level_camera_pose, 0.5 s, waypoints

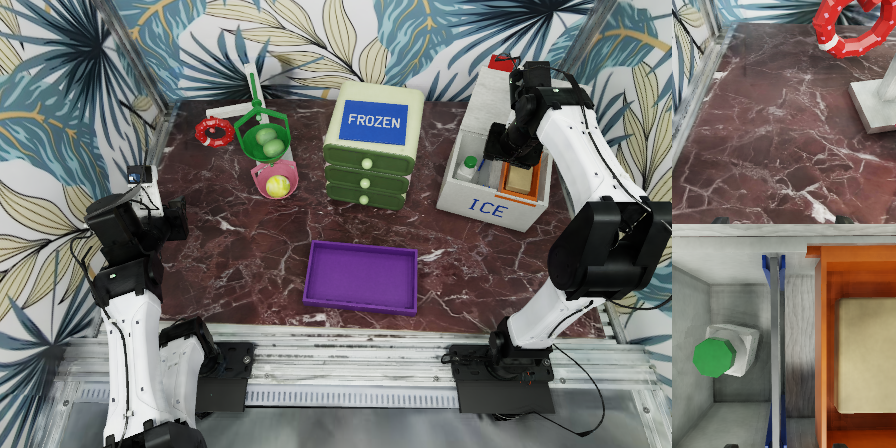R 344 654 516, 12 93 33, 94 0 -33, 39. L -348 634 398, -7 48 87, 100 2 7, 45. Camera 844, -2 88 48, 100 2 0
R586663379512593533594500467039 L413658349493548587600502507045

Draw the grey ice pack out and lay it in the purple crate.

R586664380513593535594500466040
